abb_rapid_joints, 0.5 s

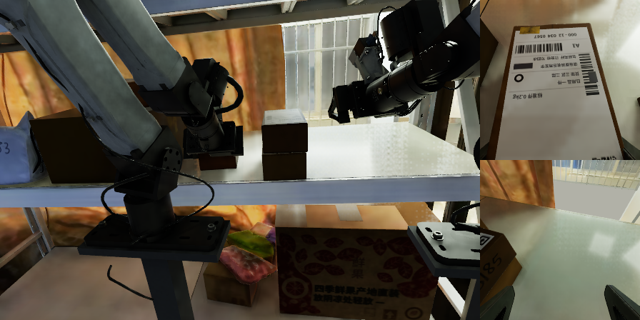R joints 27 59 15 19 4 2, 290 -94 111, 84 35 -42, 38 -92 -1, 92. L joints -16 64 10 10 -17 -15, 273 201 31, 76 8 -65, 11 -99 1, 82. Camera -312 21 236, 91 20 -35, 18 -98 -9
T_ROB_R: MoveAbsJ [27.2,58.8,15.0,18.8,4.3,2.3], vmax, fine, tool0;
T_ROB_R: g_MoveTo 91.9;
T_ROB_L: MoveAbsJ [-16.4,63.5,10.3,10.5,-16.8,-15.4], vmax, fine, tool0;
T_ROB_L: g_MoveTo 82.5;

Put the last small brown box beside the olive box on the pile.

T_ROB_R: g_MoveTo 92.2;
T_ROB_L: MoveAbsJ [-16.4,60.4,12.5,5.5,-16.9,-15.8], vmax, fine, tool0;
T_ROB_L: g_MoveTo 41.8;
